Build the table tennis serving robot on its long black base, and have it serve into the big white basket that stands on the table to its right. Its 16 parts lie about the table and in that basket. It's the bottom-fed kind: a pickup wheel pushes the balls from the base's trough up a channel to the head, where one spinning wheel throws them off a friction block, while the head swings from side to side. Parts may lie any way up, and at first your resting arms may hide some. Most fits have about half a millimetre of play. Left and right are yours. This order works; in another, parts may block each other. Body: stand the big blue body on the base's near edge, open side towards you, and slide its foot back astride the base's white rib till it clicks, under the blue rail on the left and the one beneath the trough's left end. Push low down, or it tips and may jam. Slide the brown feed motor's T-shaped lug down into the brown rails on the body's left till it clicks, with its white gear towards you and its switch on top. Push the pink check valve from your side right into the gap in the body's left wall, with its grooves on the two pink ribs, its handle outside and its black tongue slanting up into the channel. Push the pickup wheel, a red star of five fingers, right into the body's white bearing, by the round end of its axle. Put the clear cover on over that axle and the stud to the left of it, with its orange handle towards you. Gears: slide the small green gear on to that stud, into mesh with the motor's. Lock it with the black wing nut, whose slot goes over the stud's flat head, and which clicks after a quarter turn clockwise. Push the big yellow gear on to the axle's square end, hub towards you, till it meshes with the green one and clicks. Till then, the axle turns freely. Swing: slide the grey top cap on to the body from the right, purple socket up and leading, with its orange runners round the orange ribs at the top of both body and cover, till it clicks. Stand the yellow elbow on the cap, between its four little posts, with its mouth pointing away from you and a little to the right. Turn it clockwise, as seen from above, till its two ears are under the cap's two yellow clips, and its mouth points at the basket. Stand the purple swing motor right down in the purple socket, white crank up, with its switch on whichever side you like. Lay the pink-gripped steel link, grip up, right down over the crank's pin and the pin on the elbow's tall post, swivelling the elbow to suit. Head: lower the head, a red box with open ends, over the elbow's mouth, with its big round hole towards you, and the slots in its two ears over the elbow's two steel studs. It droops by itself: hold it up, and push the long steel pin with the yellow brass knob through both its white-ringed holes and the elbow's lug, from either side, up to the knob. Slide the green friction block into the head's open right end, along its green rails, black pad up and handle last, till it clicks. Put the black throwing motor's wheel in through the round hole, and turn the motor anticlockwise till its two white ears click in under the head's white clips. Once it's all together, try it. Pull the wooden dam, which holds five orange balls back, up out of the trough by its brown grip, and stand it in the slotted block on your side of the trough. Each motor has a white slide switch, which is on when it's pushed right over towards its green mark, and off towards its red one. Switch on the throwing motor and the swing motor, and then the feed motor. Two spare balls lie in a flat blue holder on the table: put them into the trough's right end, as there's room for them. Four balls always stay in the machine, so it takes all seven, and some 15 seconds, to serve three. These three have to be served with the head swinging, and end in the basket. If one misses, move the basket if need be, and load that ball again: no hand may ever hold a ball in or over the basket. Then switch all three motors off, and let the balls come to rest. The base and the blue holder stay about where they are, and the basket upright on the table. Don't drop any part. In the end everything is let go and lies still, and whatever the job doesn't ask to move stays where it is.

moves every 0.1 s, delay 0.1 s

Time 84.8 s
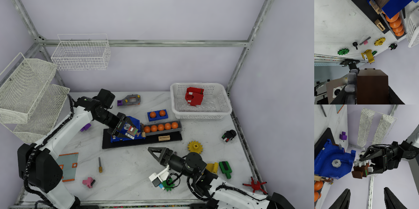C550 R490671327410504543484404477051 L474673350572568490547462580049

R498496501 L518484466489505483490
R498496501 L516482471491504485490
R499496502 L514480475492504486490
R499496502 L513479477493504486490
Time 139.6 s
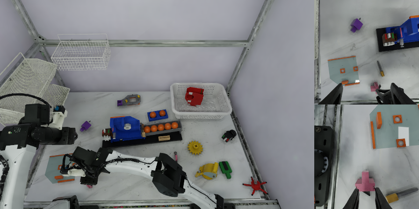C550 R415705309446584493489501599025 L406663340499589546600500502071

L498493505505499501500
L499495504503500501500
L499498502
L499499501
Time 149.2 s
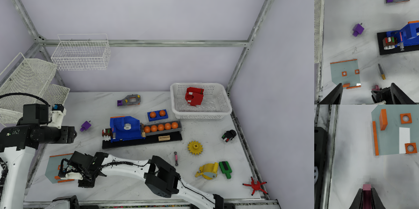C550 R410713308446584493489501599013 L406661341498587550600501501071

R502502501
R502502500
R502502500
R502501500
R502501500
R502502500
R502502500
R502501500
R502482499501499500490
R502462498502499501490
R500455501509497505490
R497453503516494509490
R500463509521493510490
R497463516525492513490
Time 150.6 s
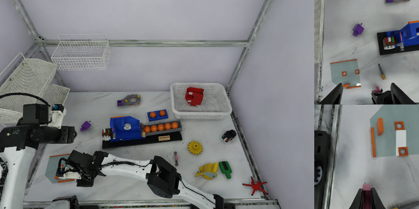C550 R411709308445583498486493599013 L406661341498587550600501501071

R495460523527492516490
R494458528529492518490
R496453529530493518490
R497448530532494519490
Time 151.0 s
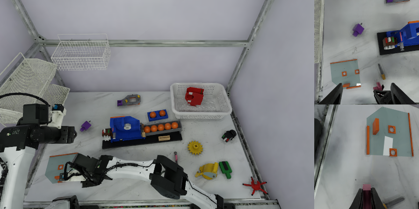C550 R412709312440579508479474594013 L406661341498587550600501501071

R499443530533495519490
R503441531533496519490
R506441532533498518490
R509441532533499517490
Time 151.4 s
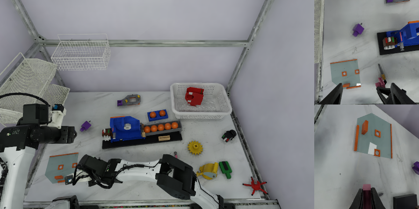C550 R416704317430567524476446581013 L406661341498587550600501501071

R507446533534501516490
R505450533534502516490
R502455534534504515490
R503458534534505514490
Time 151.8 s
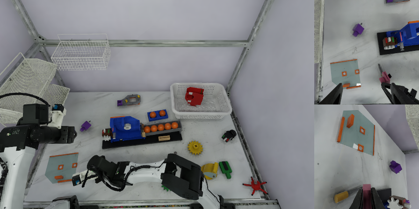C550 R419702323426555538479427565013 L406661341498587550600501501071

R505458534534507514490
R508462534534508513490
R514468532533510511490
R519474531532512510490
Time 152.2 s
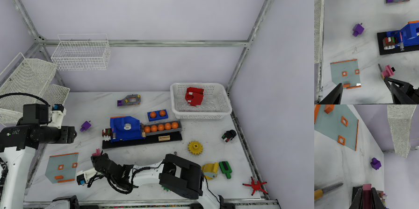C550 R421697331423534555488409539013 L406661341498587550600501501071

R527478530531514508490
R531477529530516507490
R524474524523513507490
R517471526518511508490
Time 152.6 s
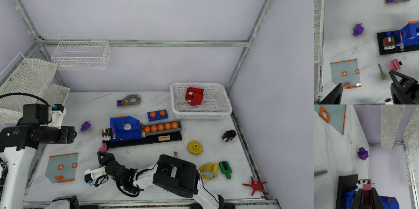C550 R428699337428519567491402518013 L406661341498587550600501501071

R512472526513508508490
R511477526510507506490
R510482524508506505490
R507483519507505504490
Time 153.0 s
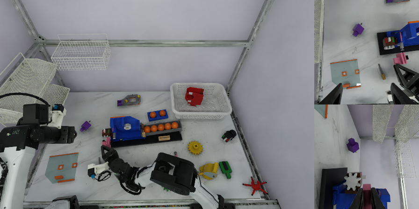C550 R431696344432510573495400508013 L406661341498587550600501501071

R505484515506504504490
R504483514506503504490
R503482514506503505490
R503482515506503505490
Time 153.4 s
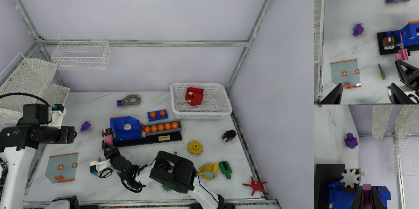C550 R432696347433508574494400505013 L406661341498587550600501501071

R504482516506504505490
R504482514505503505490
R504482512504504505490
R504482511504504505490
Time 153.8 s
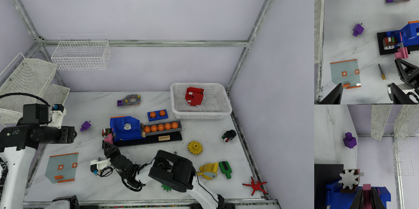C550 R432696349433506574494400504013 L406661341498587550600501501071

R504482511504504505490
R504482511504504505490
R504482511504504505490
R504482511504504505490
R504482511504504505490
R504484509503503504490
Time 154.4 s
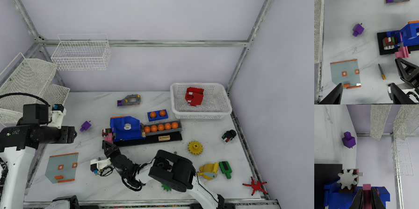C550 R432695350434505575496400502013 L406661341498587550600501501071

R501489503502502503490
R498494498
R497496496
R497497496
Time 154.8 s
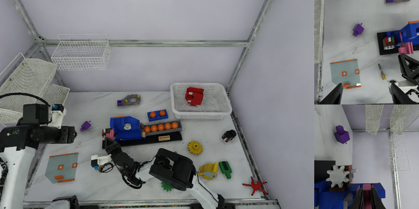C550 R434692353437501578498400500013 L406661341498587550600501501071

R497498496
R497499496
R497499496
R498499497
R498499497
R498499497
R498499497
R498499497
R498499497
R498499497
R498499498
R498499498
R499499498
R499499498
R499499498
R499499498
R499499498
R499499498
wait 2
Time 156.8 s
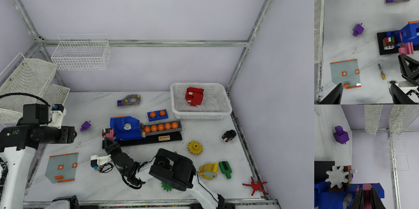C550 R433692352437501577499400500013 L406661341498587550600501501071

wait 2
R500500504
R500501506499499500490
R500501507
R499502508
R499504510499499499490
R499505510
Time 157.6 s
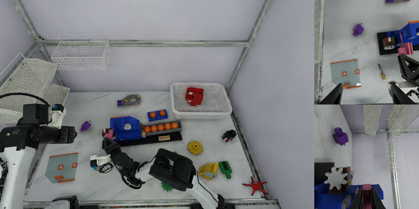C550 R433691353436500577499400500013 L406661341498587550600501501071

R500508507
R499510504498499497490
R499511503498499497490
R499511503498499497490
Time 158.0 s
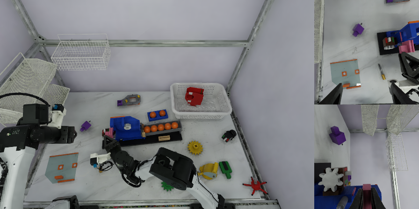C550 R433690354436500577500400500013 L406661341498587550600501501071

R500510503498499497490
R500510503498499498490
R500510503498499498490
R500510503498499498490
R500509503
R500509503
R501509504
R501510504
R501509504
R501509504
R501510504
R501510504
R501509504
R501509504
R501510504
R501509504
R501509504
R501509504
R501509504
R501509504
R501509503
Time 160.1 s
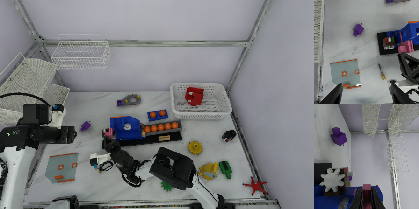C550 R433691354435500576500400500013 L406661341498587550600501501071

R500508502
R499506500
R499506499
R500505500
